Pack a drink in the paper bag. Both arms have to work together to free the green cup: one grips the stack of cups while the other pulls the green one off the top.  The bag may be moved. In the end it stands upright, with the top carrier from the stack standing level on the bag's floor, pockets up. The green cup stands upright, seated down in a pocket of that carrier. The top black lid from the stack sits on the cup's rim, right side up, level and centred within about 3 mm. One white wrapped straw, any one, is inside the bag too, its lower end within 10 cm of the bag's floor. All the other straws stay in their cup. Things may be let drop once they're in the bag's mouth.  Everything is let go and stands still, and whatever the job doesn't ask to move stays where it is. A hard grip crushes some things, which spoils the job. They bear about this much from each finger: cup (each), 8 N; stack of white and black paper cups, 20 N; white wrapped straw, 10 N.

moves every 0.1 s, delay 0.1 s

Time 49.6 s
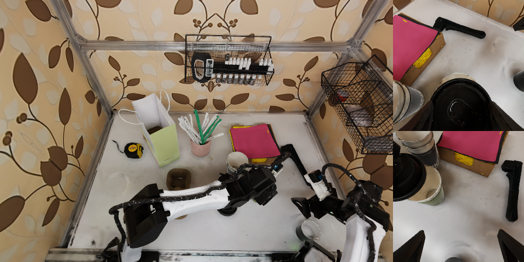C551 R599683322465568565588500547094 L563684332557570542559501419068

L511506513
L506505510
L503504507
L500503506
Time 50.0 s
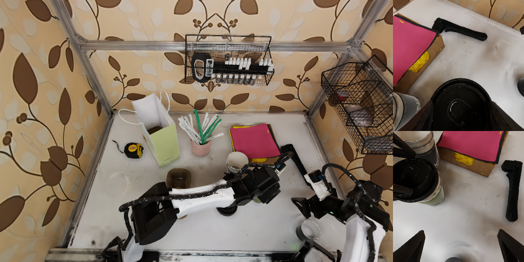C551 R599683322465568565588500547094 L567687334557570543560501420068

L499503505
L499506505
L498509504
L497512504
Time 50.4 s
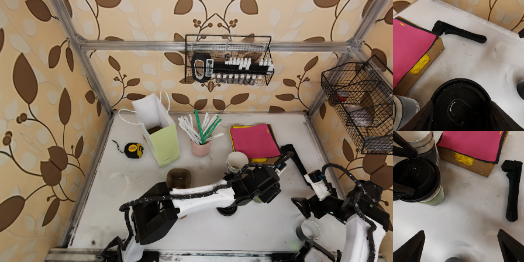C551 R599683322465568565588500547094 L568686334559568544560500420068

L496514504
L495517503
L494520503
L494521503
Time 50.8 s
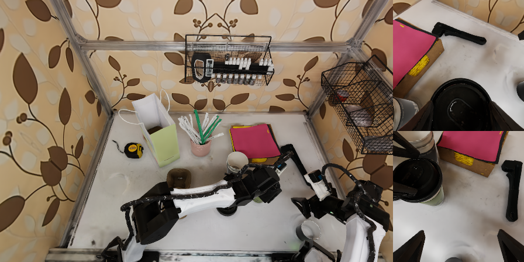C551 R599683322465568565588500547094 L568687335559567544560500420068

L494521503
L493520502
L491520502
L491519501
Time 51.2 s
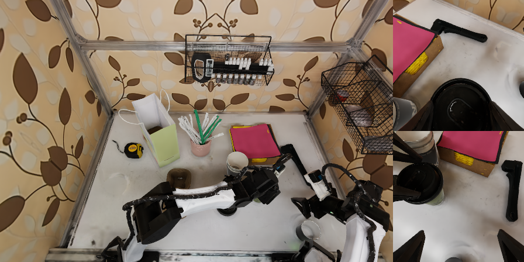C551 R599683322465568565588500547094 L568689334559567544560500420068

L490518501498500503500
L489518501498500504500
L488518501498500505500
L488518500498500505500
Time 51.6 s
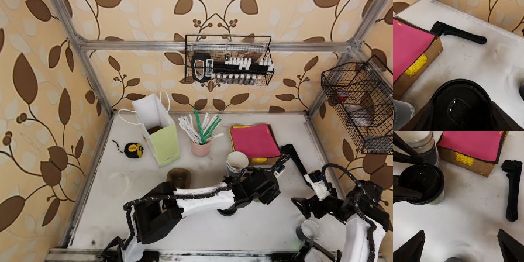C551 R599683322465568565588500547094 L569690335561566544560499420068

L488518500497500505500
L488518500497500505500
L488518500497500505500
L488518499497500506500
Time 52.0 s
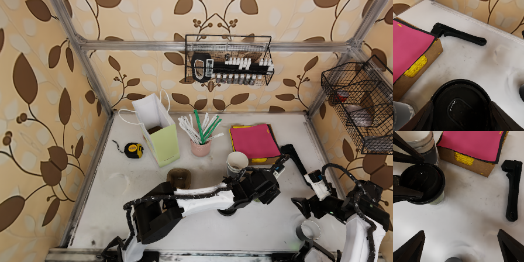C551 R599683322465568565588500547094 L569690335562565545560499420068

L488517499497500507500
L489517499497500507500
L489517499497500507500
L490517498498500507500
